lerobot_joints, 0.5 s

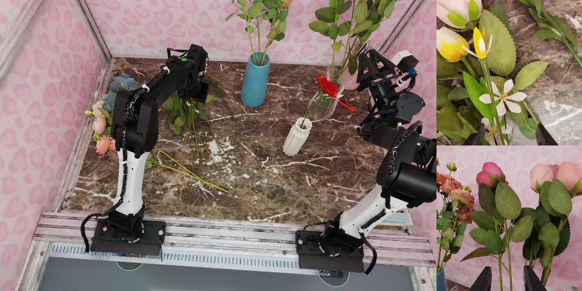R joints -20 104 54 78 -42 20, 469 -361 324, 85 39 36, 42 -91 -2, 32. L joints -19 128 109 -53 -2 -6, 481 147 77, 30 -6 -95, -22 -98 -1, 49. Camera -122 28 871, 46 3 -89, 6 -100 0
{"right_j1.pos": -20.3, "right_j2.pos": 103.9, "right_j3.pos": 54.3, "right_j4.pos": 77.7, "right_j5.pos": -41.6, "right_j6.pos": 20.0, "right_grip.pos": 35, "left_j1.pos": -18.6, "left_j2.pos": 127.9, "left_j3.pos": 108.6, "left_j4.pos": -52.7, "left_j5.pos": -2.3, "left_j6.pos": -5.6, "left_grip.pos": 54}

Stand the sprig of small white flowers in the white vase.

{"right_j1.pos": -20.3, "right_j2.pos": 103.9, "right_j3.pos": 54.3, "right_j4.pos": 77.7, "right_j5.pos": -41.6, "right_j6.pos": 20.0, "right_grip.pos": 35, "left_j1.pos": -16.5, "left_j2.pos": 115.9, "left_j3.pos": 111.8, "left_j4.pos": -52.0, "left_j5.pos": 3.8, "left_j6.pos": 4.5, "left_grip.pos": 8}
